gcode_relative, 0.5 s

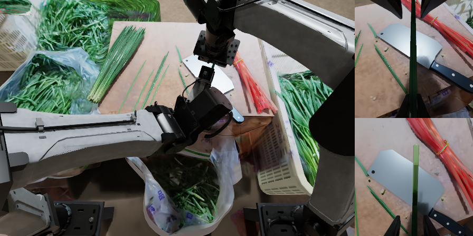R 424 -96 122, 33 -12 -94, -35 -93 0, 32. L 305 -54 86, 73 -26 -63, -35 -94 -1, 11. Camera 40 11 561, 41 0 -91, 1 -100 0

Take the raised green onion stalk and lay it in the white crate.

T1 G91 G1 X0.0 Y-0.2 Z-0.3 A-0.1 B-0.2 C0.2 S4.9
T2 G91 G1 X-0.2 Y0.3 Z-0.4 A0.1 B0.1 C0.0 S9.6
